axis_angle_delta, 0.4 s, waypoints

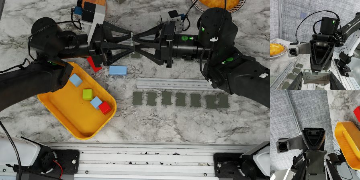R 286 18 222, 16 98 -12, -24 -7 -97, 31. L 287 41 226, 7 -100 4, -96 -6 27, 46. Camera 7 -6 712, 30 6 -95, 2 -100 -5

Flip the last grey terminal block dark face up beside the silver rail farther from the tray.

right position: -0.2 0.2 -0.2; rotation: -0.19 0.91 0.38 0.7; gripper: 2.2
left position: -0.3 -0.1 0.0; rotation: 0.29 -0.44 -0.85 0.6; gripper: 6.2
